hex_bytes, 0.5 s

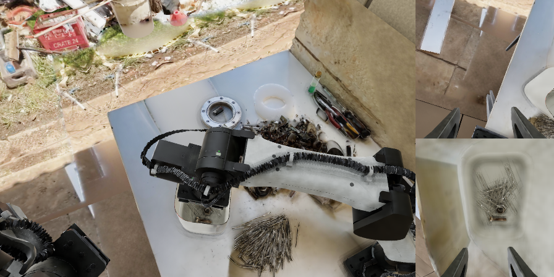R -16 568 186, -13 99 11, 98 15 -15, 45. L -205 404 34, -34 89 32, 68 0 73, 60. Camera 713, 0 86 51, 100 0 0

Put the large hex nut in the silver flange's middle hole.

79B87EA546C77BE7FC81E8008008008008008005CB
